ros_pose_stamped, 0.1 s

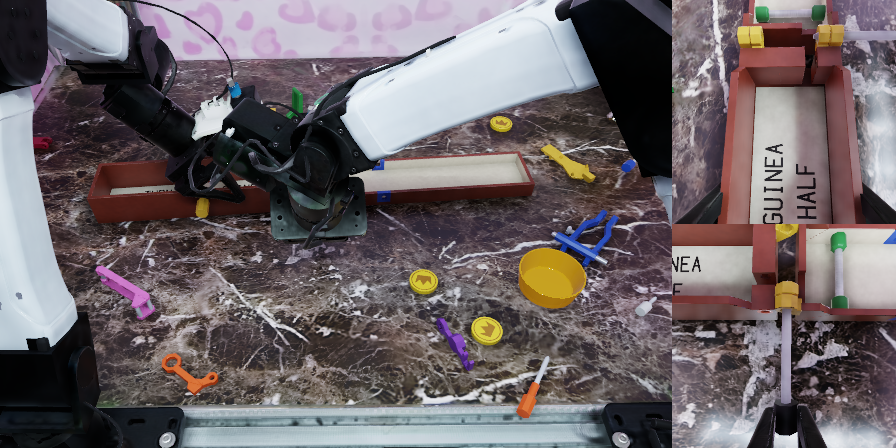R 261 76 43, 52 4 -85, 7 -100 -1, 14. L 361 191 37, 5 -63 -78, -100 -7 0, 72. Camera -219 45 540, 70 1 -72, 0 -100 -2
right_pose: {position: {x: 0.2610, y: 0.0762, z: 0.0432}, orientation: {x: -0.962, y: -0.030, z: -0.270, w: 0.014}}
right_gripper: {position: 0.0135}
left_pose: {position: {x: 0.3614, y: 0.1912, z: 0.0375}, orientation: {x: 0.690, y: -0.642, z: 0.244, w: 0.227}}
left_gripper: {position: 0.0718}

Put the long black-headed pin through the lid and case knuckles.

right_pose: {position: {x: 0.2601, y: 0.0755, z: 0.0431}, orientation: {x: -0.963, y: -0.032, z: -0.269, w: 0.013}}
right_gripper: {position: 0.0071}
left_pose: {position: {x: 0.3614, y: 0.1912, z: 0.0375}, orientation: {x: 0.690, y: -0.643, z: 0.244, w: 0.227}}
left_gripper: {position: 0.0648}
